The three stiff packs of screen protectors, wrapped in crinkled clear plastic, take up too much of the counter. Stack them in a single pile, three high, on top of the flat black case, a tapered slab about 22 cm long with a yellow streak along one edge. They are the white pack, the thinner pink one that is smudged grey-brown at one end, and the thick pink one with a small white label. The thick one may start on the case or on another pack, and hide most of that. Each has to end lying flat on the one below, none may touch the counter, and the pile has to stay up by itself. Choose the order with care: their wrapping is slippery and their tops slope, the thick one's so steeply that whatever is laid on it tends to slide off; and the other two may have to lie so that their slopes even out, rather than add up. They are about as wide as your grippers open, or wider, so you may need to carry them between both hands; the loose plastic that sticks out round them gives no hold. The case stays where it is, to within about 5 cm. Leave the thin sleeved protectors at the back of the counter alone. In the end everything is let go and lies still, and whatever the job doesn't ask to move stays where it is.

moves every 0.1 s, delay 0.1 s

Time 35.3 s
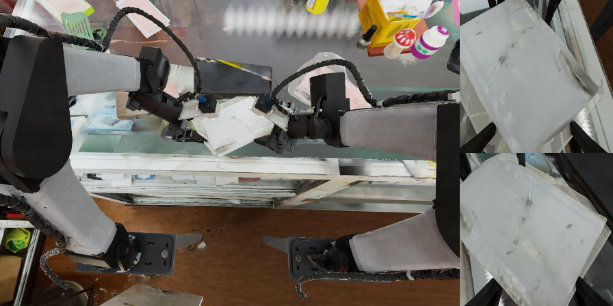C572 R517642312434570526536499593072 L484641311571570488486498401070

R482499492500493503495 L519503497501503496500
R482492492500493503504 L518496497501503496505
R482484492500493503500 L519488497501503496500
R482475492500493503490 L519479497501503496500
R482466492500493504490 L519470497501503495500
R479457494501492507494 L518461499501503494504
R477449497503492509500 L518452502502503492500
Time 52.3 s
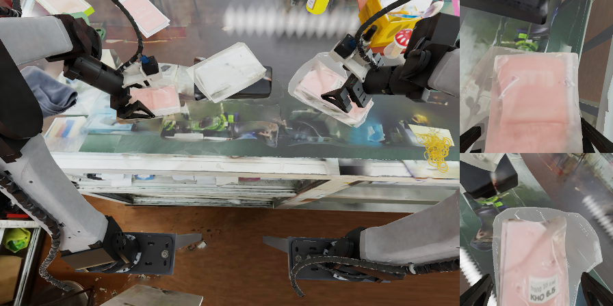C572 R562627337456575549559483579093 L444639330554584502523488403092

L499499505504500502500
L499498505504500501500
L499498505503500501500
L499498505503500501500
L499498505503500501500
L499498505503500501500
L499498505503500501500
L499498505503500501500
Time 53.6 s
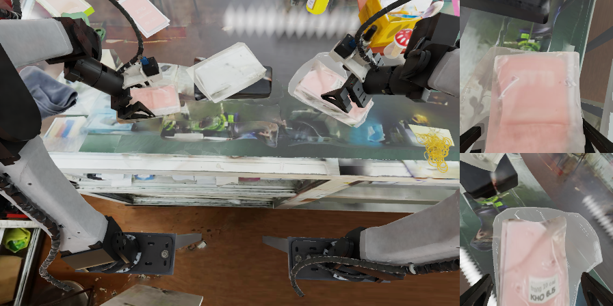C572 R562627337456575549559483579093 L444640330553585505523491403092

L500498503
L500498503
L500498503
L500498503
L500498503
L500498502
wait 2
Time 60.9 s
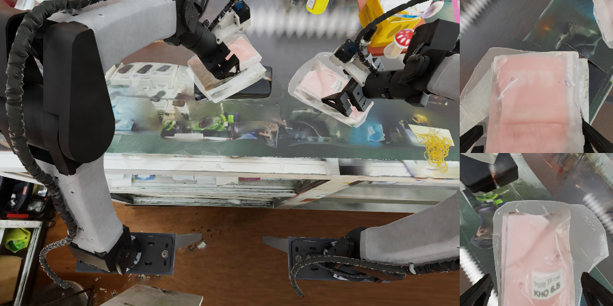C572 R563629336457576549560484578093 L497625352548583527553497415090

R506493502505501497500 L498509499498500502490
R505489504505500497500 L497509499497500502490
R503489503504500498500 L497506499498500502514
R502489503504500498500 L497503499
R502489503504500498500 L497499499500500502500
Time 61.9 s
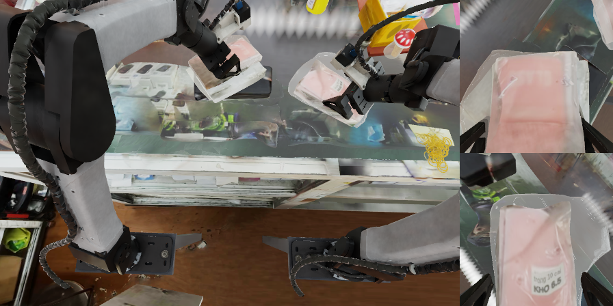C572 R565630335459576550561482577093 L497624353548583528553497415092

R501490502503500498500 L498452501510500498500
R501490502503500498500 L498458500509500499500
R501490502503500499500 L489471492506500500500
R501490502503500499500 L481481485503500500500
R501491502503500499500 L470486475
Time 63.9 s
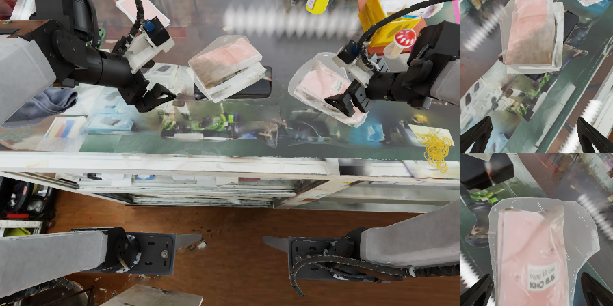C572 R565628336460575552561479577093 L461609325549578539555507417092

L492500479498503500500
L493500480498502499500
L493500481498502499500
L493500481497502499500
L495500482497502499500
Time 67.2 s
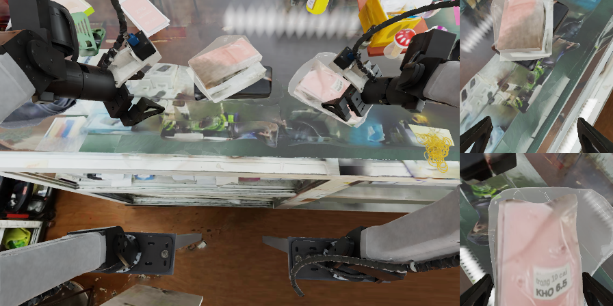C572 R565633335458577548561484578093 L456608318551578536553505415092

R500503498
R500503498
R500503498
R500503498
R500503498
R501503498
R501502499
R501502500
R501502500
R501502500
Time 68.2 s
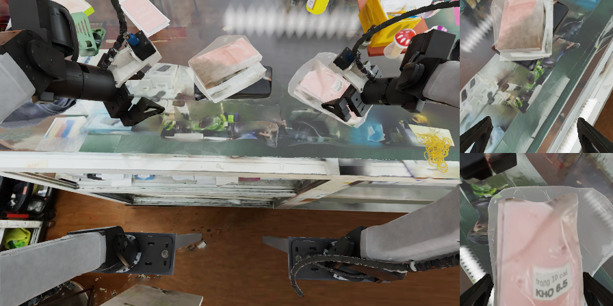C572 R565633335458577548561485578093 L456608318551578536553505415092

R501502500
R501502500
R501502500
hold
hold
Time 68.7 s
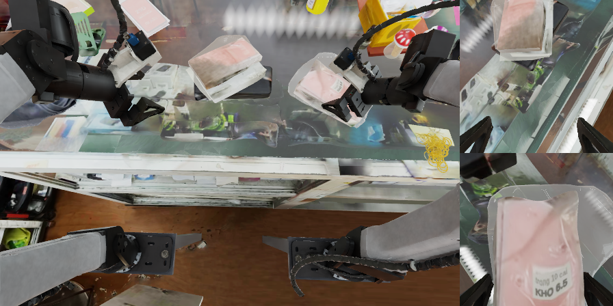C572 R565634334458578547561486578093 L456608318551578536553505415092

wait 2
R499502500
R499505500
R499504500
R499502499
R499501499500500500480
R499501499500500500480
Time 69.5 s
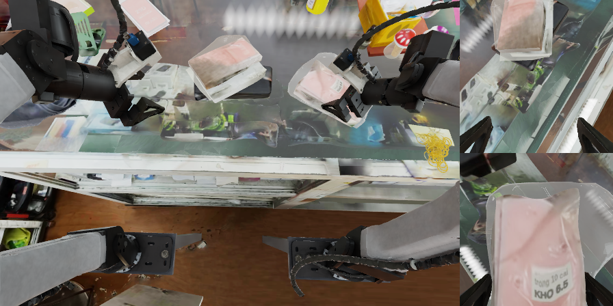C572 R565634334458578547561486578092 L456608318551578536553505415092

R499501499500500500483
R499501499500500500483
R498501499500500500483
R499496499
R499490499
R499483499
R499476500
R489458503502496499490
R479441506504493499490
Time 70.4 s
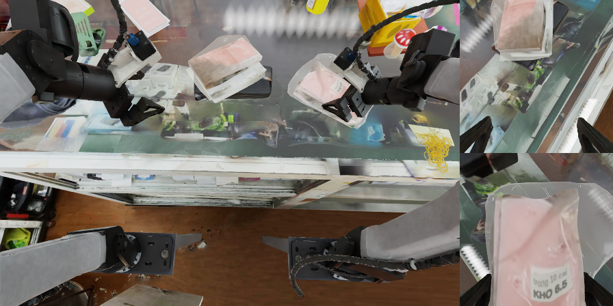C572 R565634333457579544561489578091 L456608318551578536553505415092

R466429511506488498490
R454423515508484499490
R447428513508482499490
R445436509506482500490
R447452505504482501490
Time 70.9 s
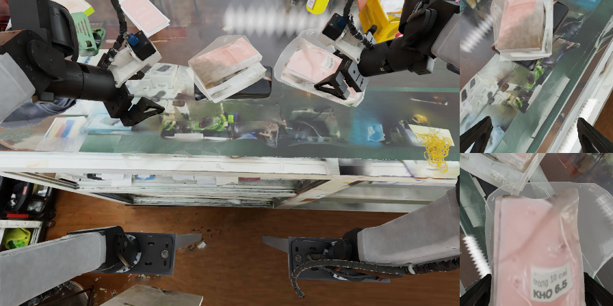C572 R551615338452580537548488587091 L456608318551578536553505415092

R450464506504483501490
R454477507504484501490
R454487507502484501490
R453488509503483502490
R451484512505483502490
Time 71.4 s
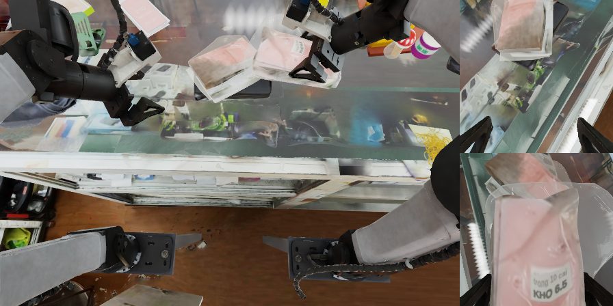C572 R533607340447581525528489595091 L456608318551578536553505415092

R465482510506488502490
R465482509506488503490
R462482508506486503490
R455482512506484503490
R463483509506487504490
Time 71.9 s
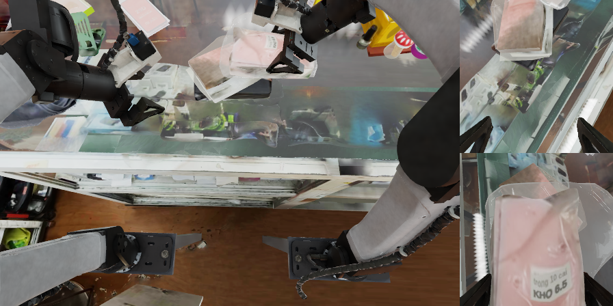C572 R519607343444581517512488599091 L456608318551578536553505415092

R464485505505488504490
R468485503504489504490
R468484506504489505490
R471484507505490505490
R472485503504490505490
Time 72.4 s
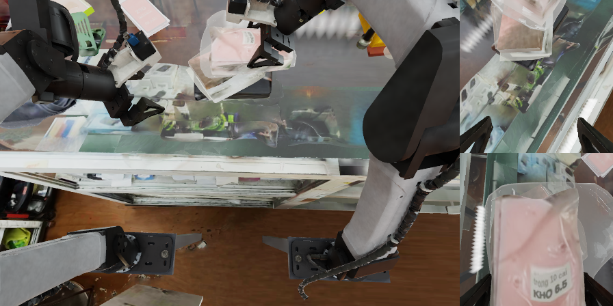C572 R508607346443582510499487599091 L456608318551578536553505415092

R476484501503492505490
R480486501503493506490
R483488500503495506490
R484490500503495506490
R483491501504495506490
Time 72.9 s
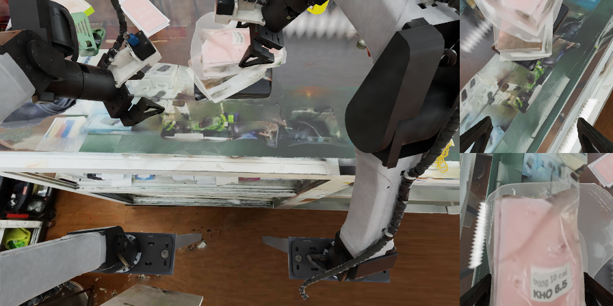C572 R503608347443582506492487599091 L456608318551578536553505415092

R482492502504495506490
R484490503504495506490
R486487504505496507490
R487484504505497507490
R488482503505497507490
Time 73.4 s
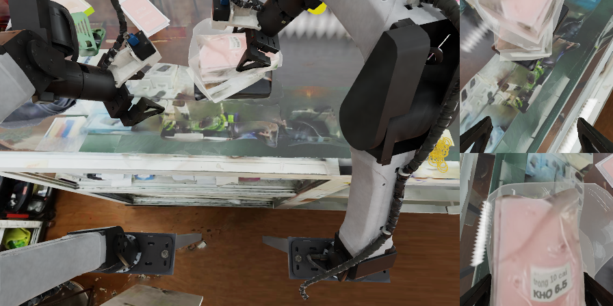C572 R502611346444582503490489599091 L456608318551578536553505415092

R488482503505497507490
R488482503505497507490
R488482503505497507490
R488482503505497507490
R489483503505498506490
R491486503504498505490
R495489501503499503490
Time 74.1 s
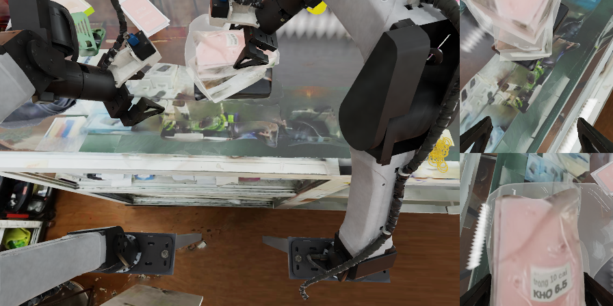C572 R500609347440580504489486598091 L456608318551578536553505415092

R498491501502500502490
R499492501
R499492501
R499493501
R499493501
R499493500
R499493501
R499493501
R499493500
R499493501
R499493500
R499501501500500500490
R499508501498500500490
R499515501497500500490
R499521501496500499490
R500517500496500499490
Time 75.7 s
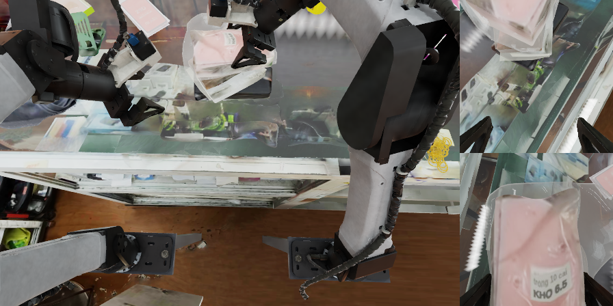C572 R499610347439579504488487598091 L456608318551578536553505415092

R500511500
R500506499
R500502499
R500498499500500500514
R500495499
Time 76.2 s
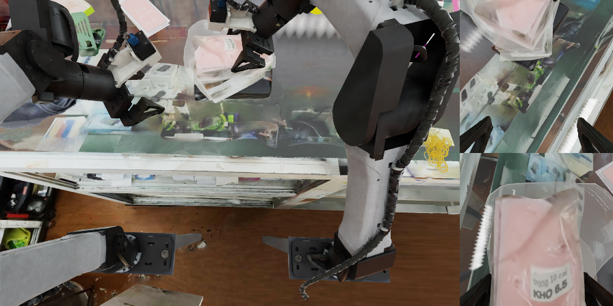C572 R499613347440580502488489599091 L456608318551578536553505415092

R500492499502500501500
R502491498
R504483496504501499500
R505471495506501499500
R505473495506501499500
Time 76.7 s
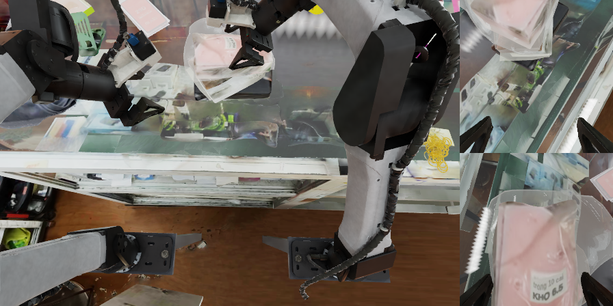C572 R497610348437578503488486598093 L456608318551578536553505415092

R505480495504501498500
R505492496501501497500
R505500496500501497500
R505501496499501497500
R505502496499501497500
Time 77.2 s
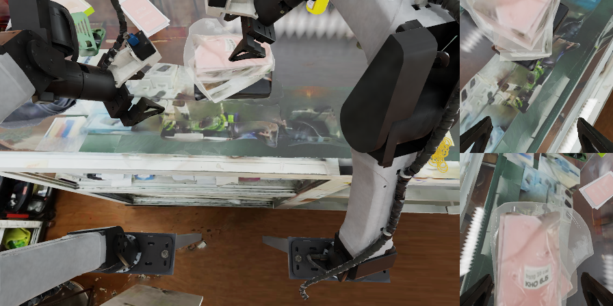C572 R497604348436576507488481597093 L456608318551578536553505415092

R506502496499501496500
R506502496499501496500
R506502496499501496500
R506502496499502496500
R506502496499502496500
R505502497499502497500
R505502497499501497500
R505502496499501496500
R505502496499502496500
R505502497499502497500
R506493496502502497500
R506484495503502498500
R517480491502502497500
R525480490501502497500
R529484489499501496500
R525491491497502496500
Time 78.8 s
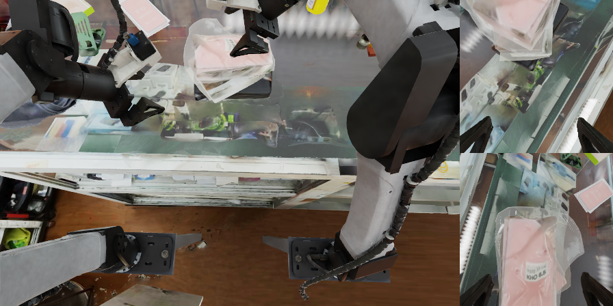C572 R499598347435575510487477596093 L456608318551578536553505415092

R523493491497501497500
R519494490497501497500
R517493489497500497500
R517491491498501498500
R516490492
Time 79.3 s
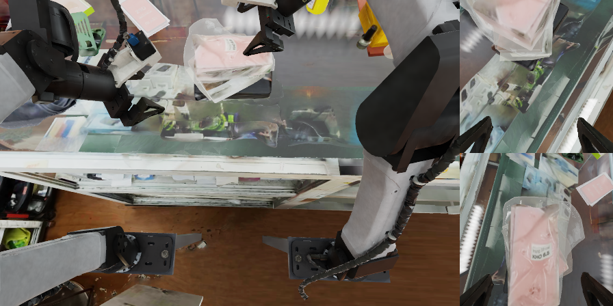C572 R505596346436577508487479597093 L456608318551578536553505415092

R516492491498501498500
R515492492498501498500
R515491492
R512493492
R510495493498501498500
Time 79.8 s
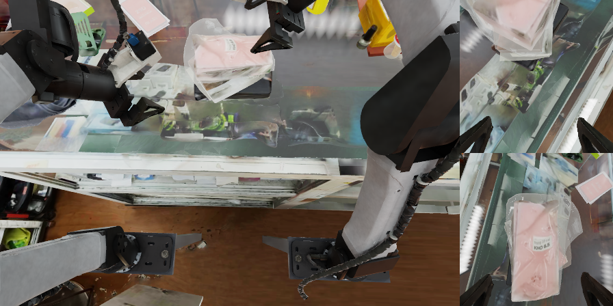C572 R508594345436577508487479597093 L456608318551578536553505415092

R508496493
R507496494
R507498494
R507498495
R507498495
R507498495499502498500
R507498495499502498500
R507498495499502498500
R507498495499502498500
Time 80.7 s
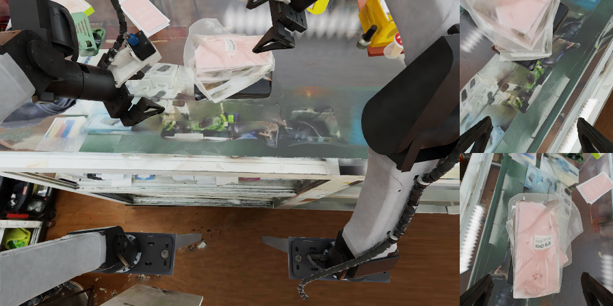C572 R509593344436577507487479597093 L456608318551578536553505415092

R507499495498502498500
R507500496498501498500
R506502497498501498500
R504504497498501498500
R503504498
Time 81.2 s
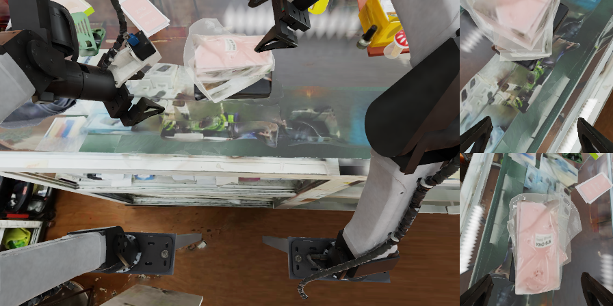C572 R510592344436577508487479597093 L456608318551578536553505415092

R503504498
R503504498
R503504498
R503503498
R503502499
R503501499
R503501499
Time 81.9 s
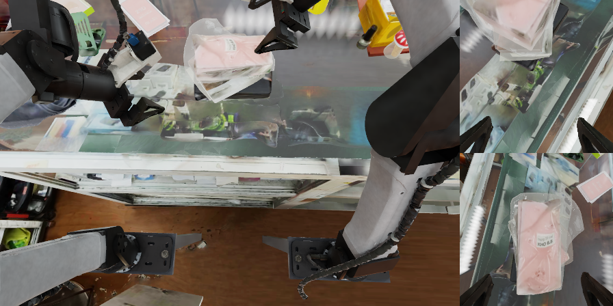C572 R510592343437577507487480597093 L456608318551578536553505415092

R503501499
R503501499
R503502500
R503502500
R503502500
R503502500
R502502500
R502502500
R502502500
R502501500
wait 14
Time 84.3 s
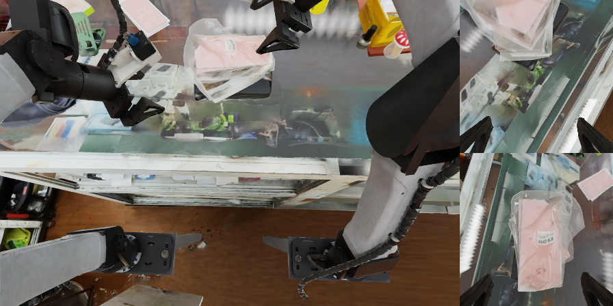C572 R511592343438578507487481597093 L456608318551578536553505415092

done
